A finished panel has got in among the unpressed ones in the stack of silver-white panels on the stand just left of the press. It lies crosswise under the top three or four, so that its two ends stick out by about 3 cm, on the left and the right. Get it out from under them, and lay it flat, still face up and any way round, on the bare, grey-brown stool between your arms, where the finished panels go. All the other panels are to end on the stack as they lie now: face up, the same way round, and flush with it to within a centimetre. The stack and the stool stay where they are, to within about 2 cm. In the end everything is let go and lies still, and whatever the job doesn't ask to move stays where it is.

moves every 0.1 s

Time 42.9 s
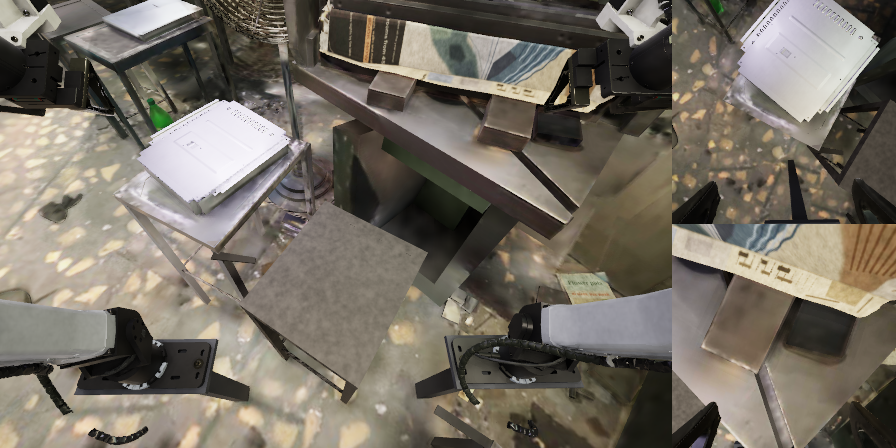C556 R587566343497587548600502502093 L410566341501589546600498501094

R485500497503494498460 L505505505499502500460
R470499495506488496460 L510509510498503501460
R469498494507488496464 L511510511498503501460
R466495495510486495486 L511513515497503501460
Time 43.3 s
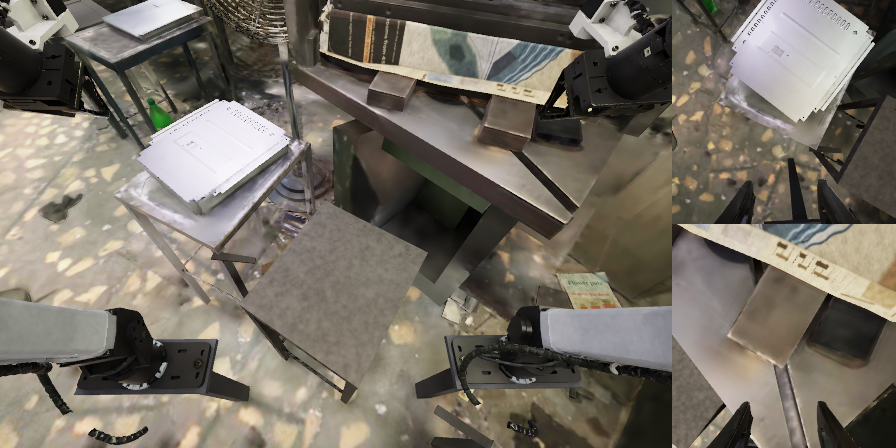C556 R579567341494586551599499513044 L413568343503590544600498496036

R466496497511486494492 L510514516497503501460
R470499499509488495500 L509512515498502501473
R469500501510488494500 L510513515498502501490
R468500503512488494500 L511512515498503501500
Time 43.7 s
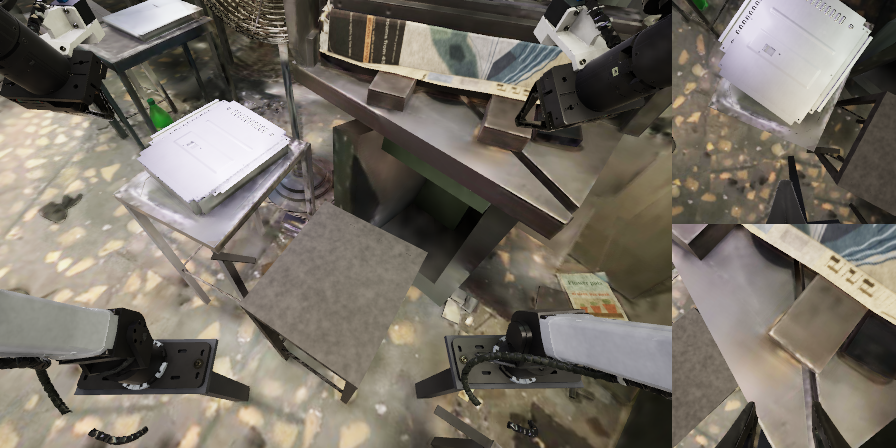C556 R568568339490583555595492530040 L416572347504591541600499492000

R471501503510490495500 L509511514499502501500
R469500504512490495500 L510513515498503502500
R468500506513490495500 L511514516498503502500
R470501505512490495500 L510512514498503502500
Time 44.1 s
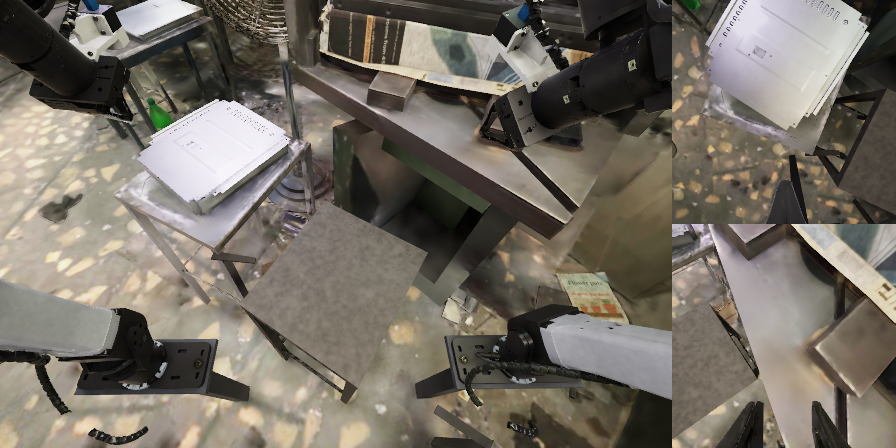C556 R557572338485579559588484544040 L420576350505592538599500488000

R469501507513490496500 L510513515497503501500
R468502509514490496500 L510514515497503501500
R470502508513491496500 L510512513498503501500
R468502510514490496500 L511512514498503502500
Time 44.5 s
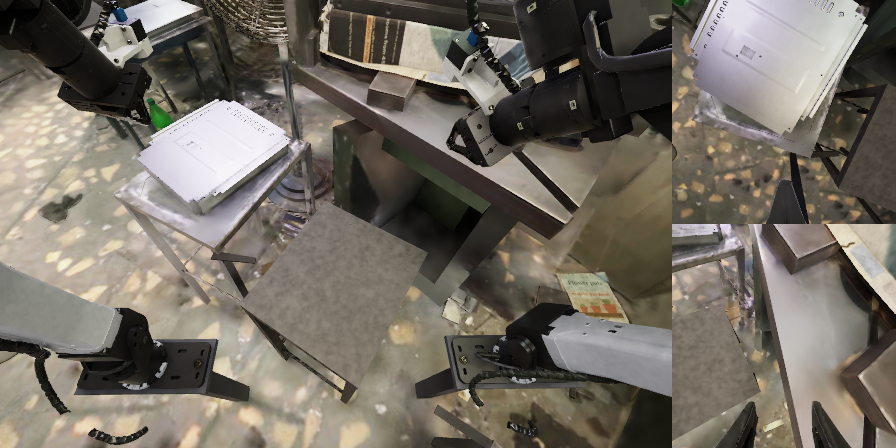C556 R546576338481575563581476554040 L423580354506594535599500484000

R466502512516489496500 L512512515498504502500
R469502511514490496500 L511511514498503502500
R467503511515489496500 L511512515498503501500
R464504514516489496500 L511511515499504502500
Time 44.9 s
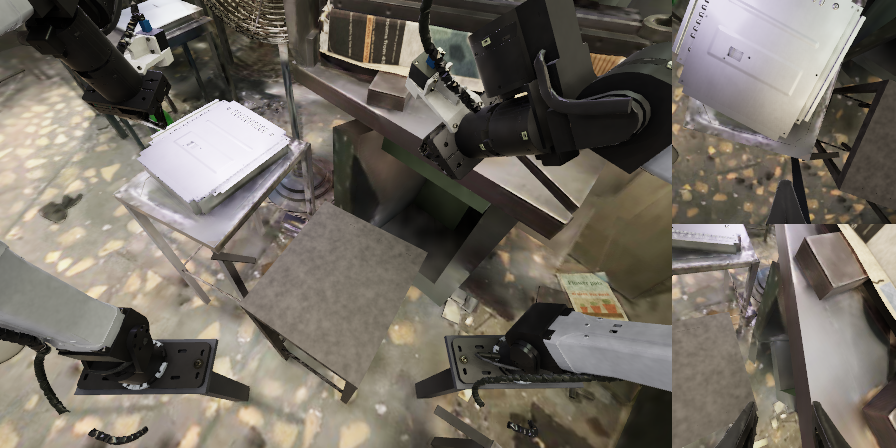C556 R537579339476569568572466561040 L427584357506595530598500479000

R466506513515489496500 L510508514499504501500
R464508514515489496500 L511509515499504502500
R463507516516488496500 L511509516499505502500
R465505514516489497500 L511507515499505502500
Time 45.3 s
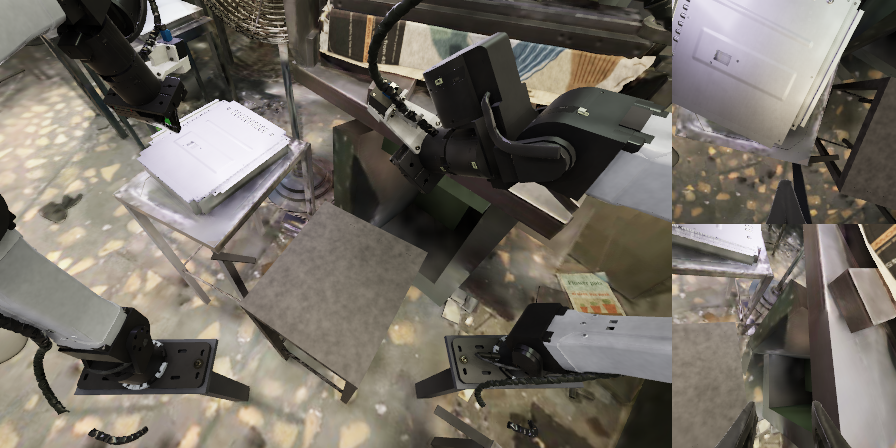C556 R526586342471564571560455566040 L430589360506596527597500476000

R463507515516488497500 L512509515499506502500
R462507516517488497500 L512510515498506502500
R464505515516489498500 L511509514499506502500
R463508515517488498500 L511510515498507502500
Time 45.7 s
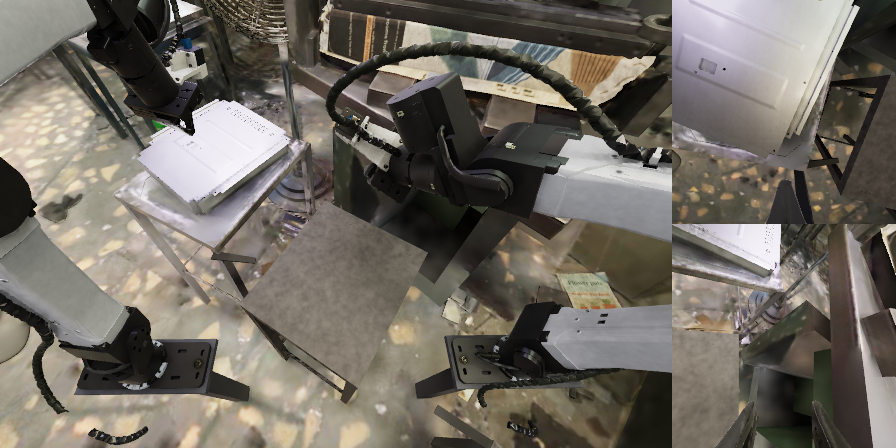C556 R517593345465559573549445568040 L434593363506597523596500471000

R461507516518488498500 L511510514498507502500
R464505515517489498500 L511509513498507502500
R462507516517488498500 L512511511497508502500
R461506516519487499500 L512512511497508502500
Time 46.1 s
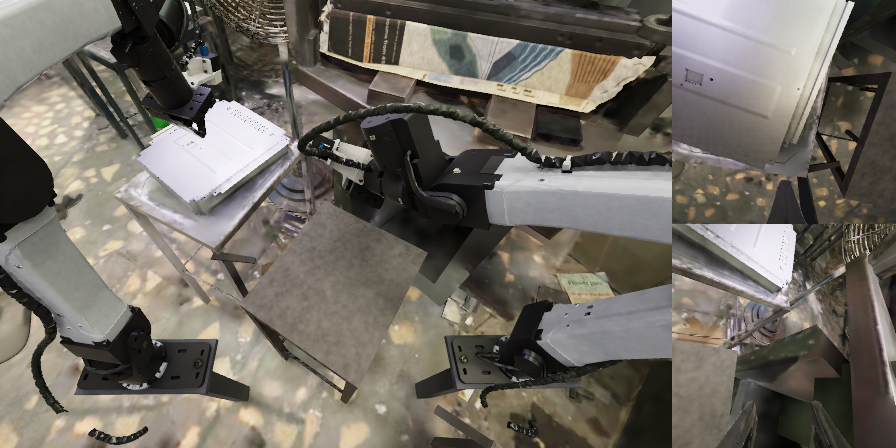C556 R507600349460553575537434566040 L437597366507598519594500465000

R464505515518488500500 L511511511497507502500
R462508514518487499500 L511513510497508502500
R460506515519486500500 L511513509496508503500
R462504514517487501500 L510511508497508502500
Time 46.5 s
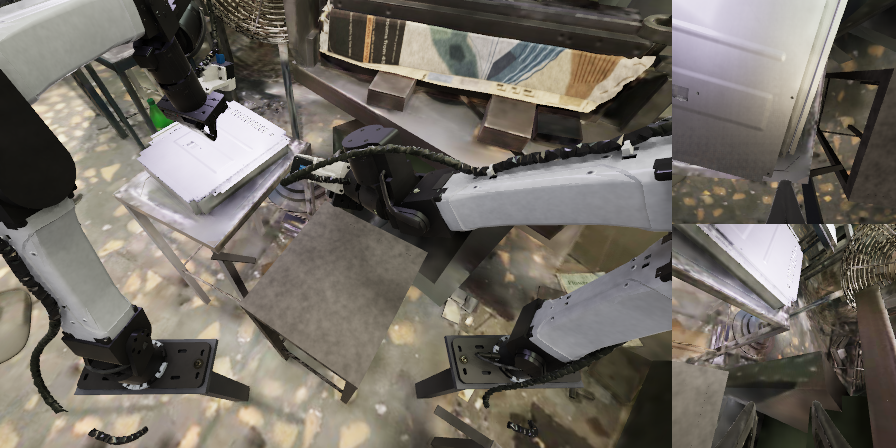C556 R498608354454545577526424560040 L440601369506599515591500460000

R462507513518486500500 L510512508496508502500
R460506514519486500500 L509513506495508503500
R463504512518487501500 L509512505496507502500
R462503514519486501500 L509514503495508503500
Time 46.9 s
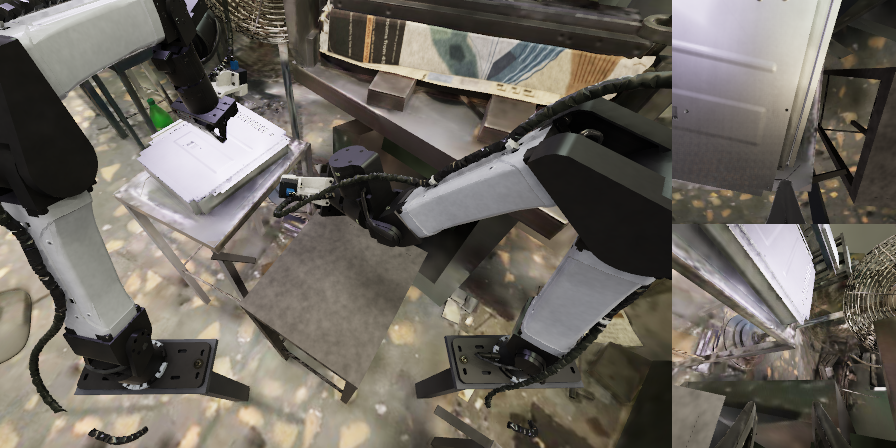C556 R490618358448540576514417554040 L443605372506599512589500454000

R458497517521485502500 L509514502494509503500
R460491517520487503500 L507513503495508502500
R461495518521487503500 L507514502494508502500
R462497519522487502500 L507515500493508503500
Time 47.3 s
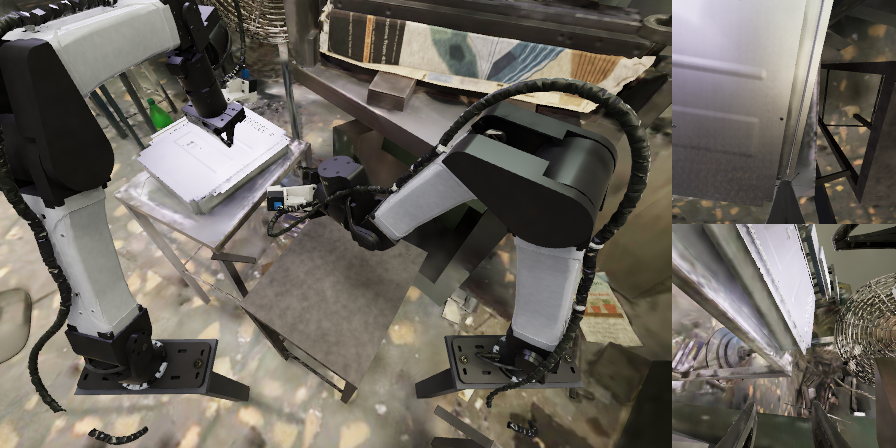C556 R480623362440531574505409542040 L445609374505600508586500449000

R467497517519488502500 L507512500494508503500
R468500519520488501500 L508514499493509503500
R467499521522488501500 L507515498493509503500
R471496518519490502500 L505513498494507502500
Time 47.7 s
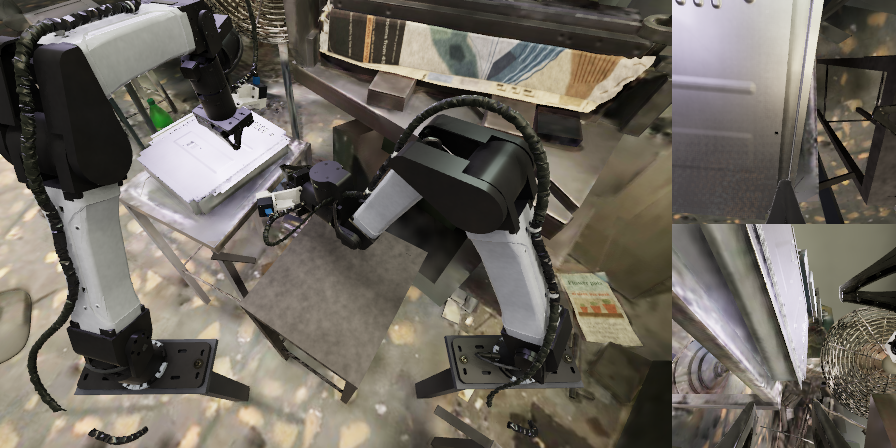C556 R470628369433520571499404527040 L447613375504600505582499443000

R472500517520489501500 L504514496493508503500
R473499516520489501500 L504514496493508503500
R474497517519490502500 L505512497494508502500
R478498514514493501500 L504513495494506502500
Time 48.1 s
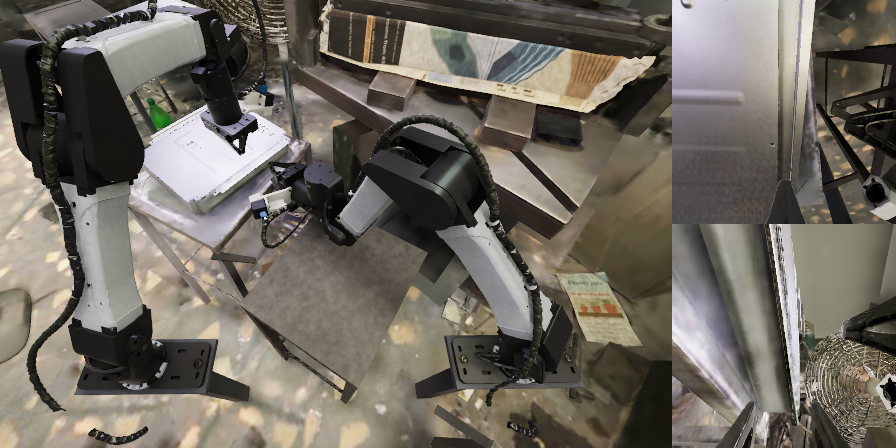C556 R463631375427511567496401512040 L448617376503600501579498439000

R481496511511495501500 L503511494495504502500
R482494510508496502500 L503510495496503502500
R485497509506497501500 L503511495497503501500
R489502507504497500500 L503512495497503501500
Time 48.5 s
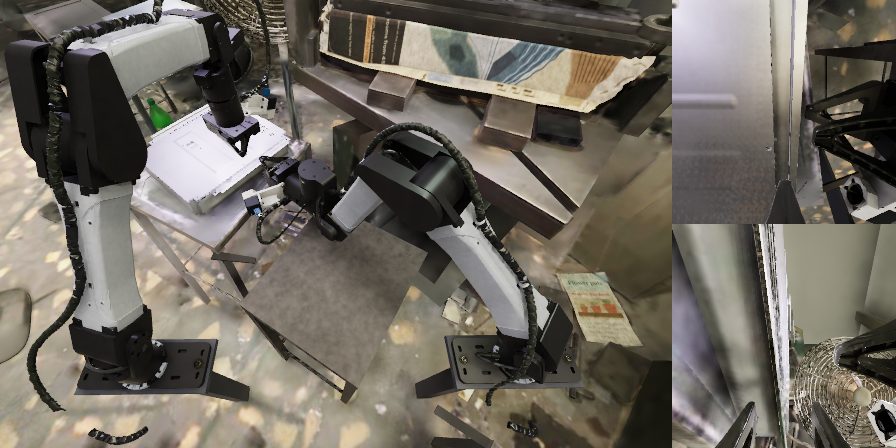C556 R458629378425505565497400504040 L449618375502600500578498437000

R490505507503498500500 L502513494496502501500
R491507506502498499500 L502511495497502501500
R492508507 L502511495497502501500
R492508507502498499500 L502512494496502502500
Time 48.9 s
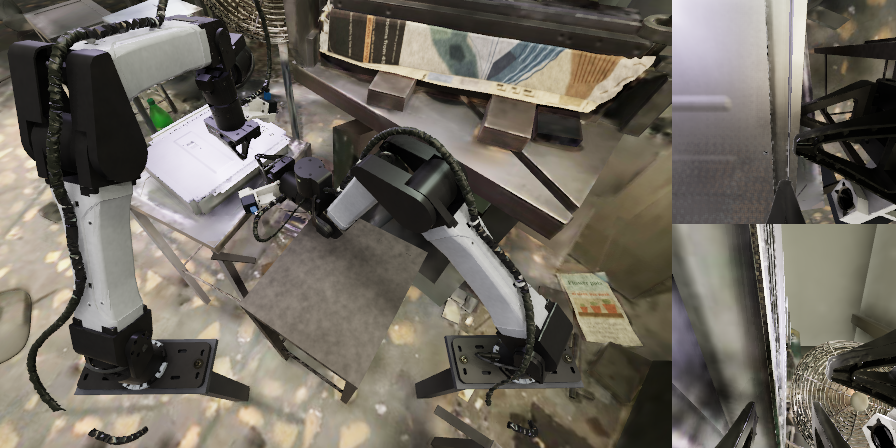C556 R455629380424503565497400502040 L449620375502600499578498437000

R494508506 L502510495497502502500
R497508504 L502509495497502501500
R499508502 L501509495497502501500
R499506502 L500508495496501501500
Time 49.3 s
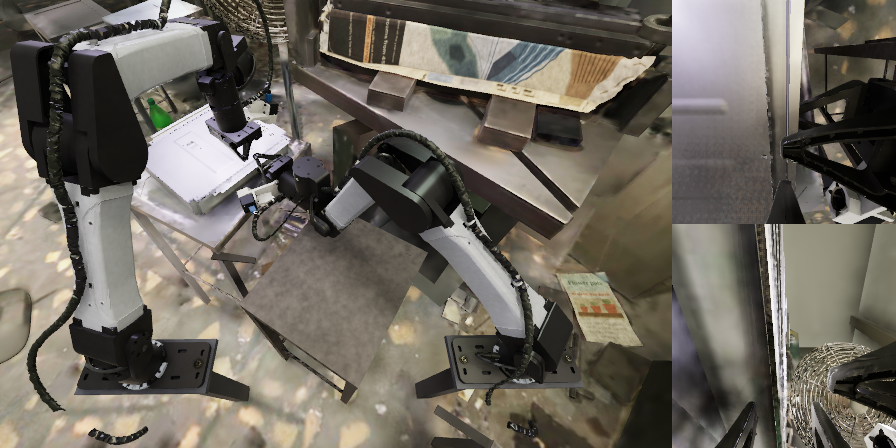C556 R454629380423503564497400501040 L449621375502600499578498437000

R499506502 L500507495496501501500
R499506502 L500506495496501501500
R500505501 L500505496497501501500
R500503501 L501503497
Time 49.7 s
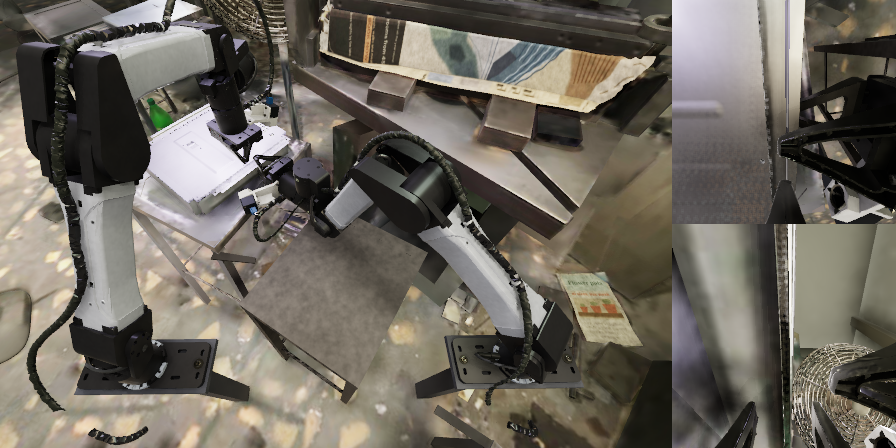C556 R454631381423503564496400501040 L449622375502600498577497437000

L501500498
R499498500 L500500498
hold
hold
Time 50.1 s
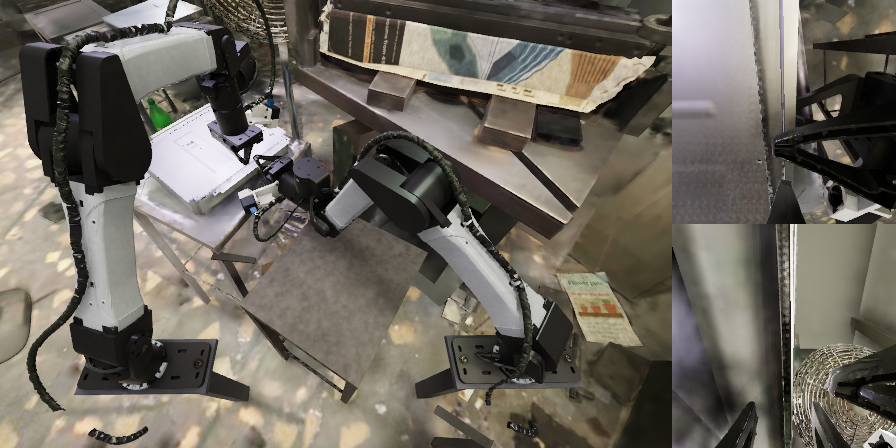C556 R454631381423503564496400501040 L449623374501600497577497436000

hold
hold
hold
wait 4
R499499501500500500460 L499509502
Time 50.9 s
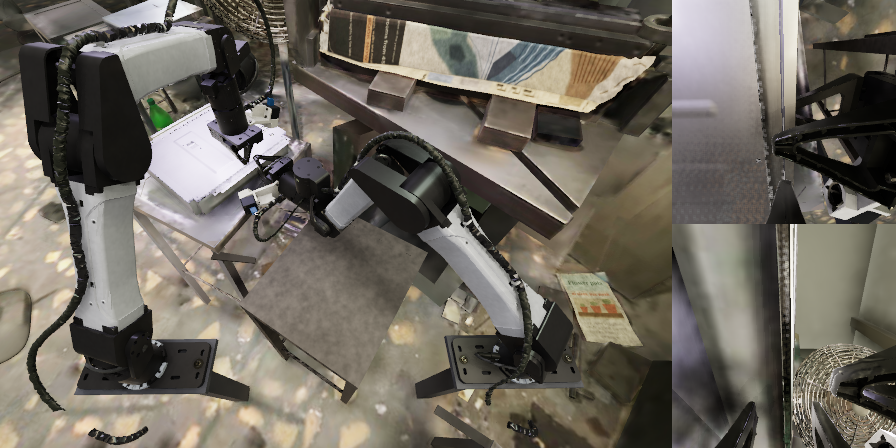C556 R454631381423503564496400501030 L449623374501600497577497436000

R498500502500500500460 L499518504
R498500502500500500481 L499522504
R498500502 L499524502
R500500503 L498522502
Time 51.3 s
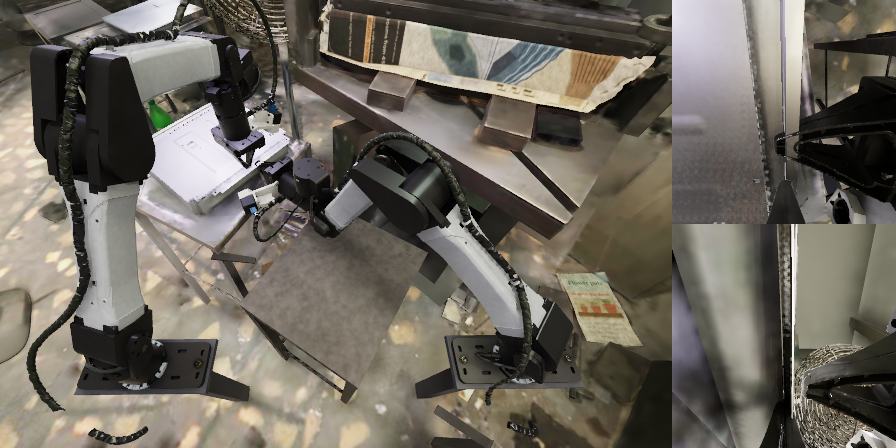C556 R454631381423503564497400500002 L449627375501600496577497436000

R501500505 L497519503
R504500508499502500499 L494518506
R507500511499503500499 L490519508
R511500513499504500499 L484519510
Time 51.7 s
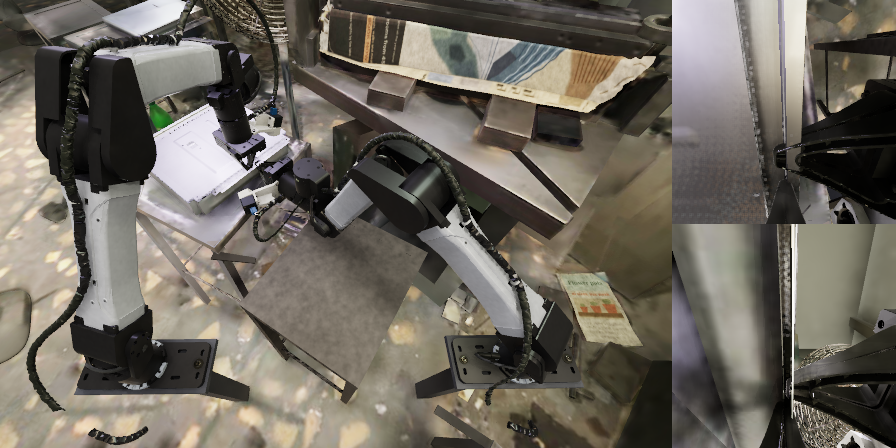C556 R454631381423503563497400500002 L449629375502600496576496435000

R514500514499505500499 L479520515
R519500511499505500499 L475520519
R524500509499506500499 L473520519
R529500505499506500499 L472520519500499503500
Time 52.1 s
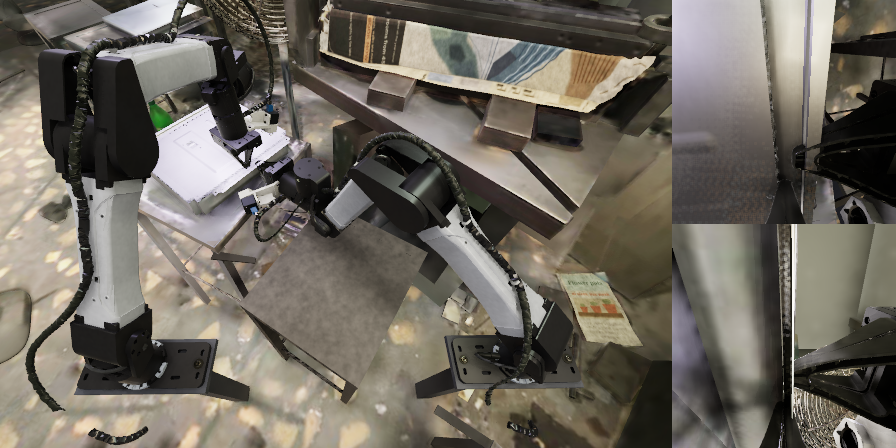C556 R454631381423502563497400500002 L448629377506600494575491434000

R533500500499506500499 L468520522502499505500
R535501497499506499499 L465520522503498506500
R535500496499506500499 L463520523504497508500
R533500494499505500499 L464520521504496508500
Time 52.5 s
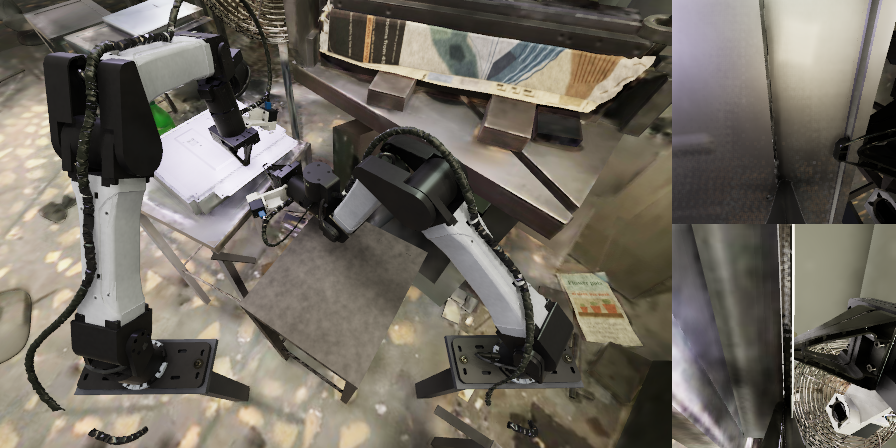C556 R459631379423502564497400500002 L447629379509599492574488433000

R500500500500500500499 L500500500500500500500
R500500500 L500500500
R495500505 L499500500
R497500504 L498500502
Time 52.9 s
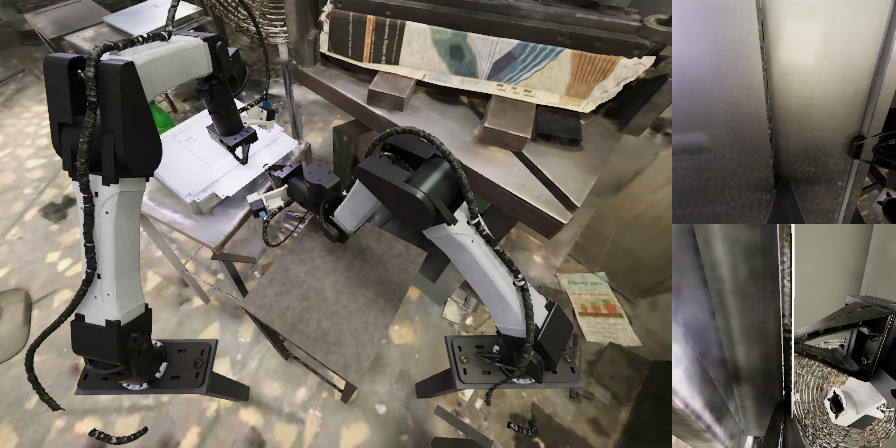C556 R459631378423502564497400500002 L446629380508599493574489434000

R499500503
R499500503
R499500503
R499500503
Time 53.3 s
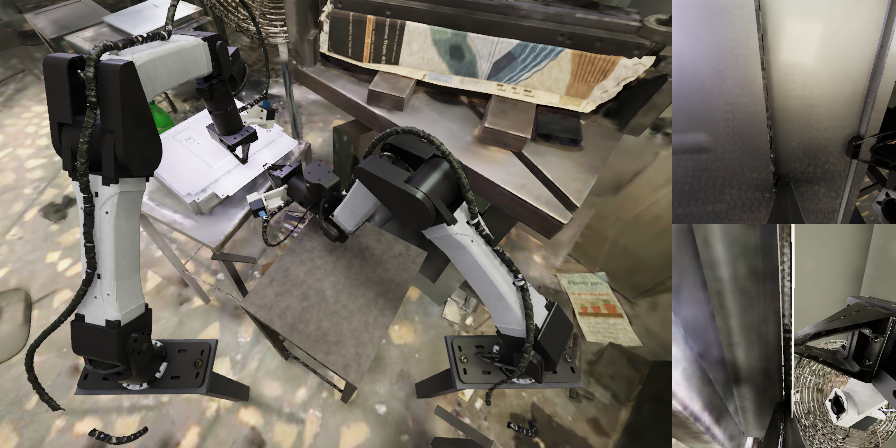C556 R459631379423502564497400500002 L446629380508599493574489433000

R499500502
hold
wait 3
R500500500500500500517 L500501499503498504500
R500500500500500500517 L500503498505496509500
